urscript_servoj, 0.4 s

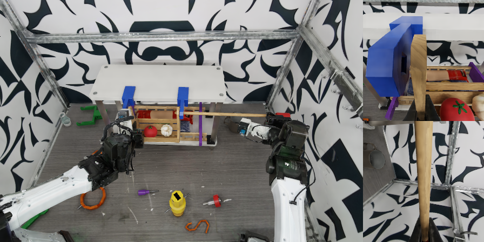R joints -18 59 58 -13 -11 -93, 359 -377 339, 96 -9 -25, 25 -1 97, 10. L joints -46 80 56 8 -41 -11, 375 93 281, 98 -4 -21, -4 -100 1, 8. Camera -110 -83 889, 63 0 -77, -1 -100 -1
servoj([-0.3057, 1.0382, 1.0128, -0.2268, -0.1948, -1.6228]) # right
rq_move(228) # right
servoj([-0.7975, 1.3891, 0.9815, 0.1357, -0.7128, -0.1855]) # left
rq_move(233) # left

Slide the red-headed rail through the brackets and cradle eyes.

servoj([-0.2817, 1.0367, 1.0143, -0.2230, -0.2158, -1.6189]) # right
rq_move(234) # right
servoj([-0.8001, 1.3891, 0.9816, 0.1352, -0.7110, -0.1855]) # left
rq_move(255) # left
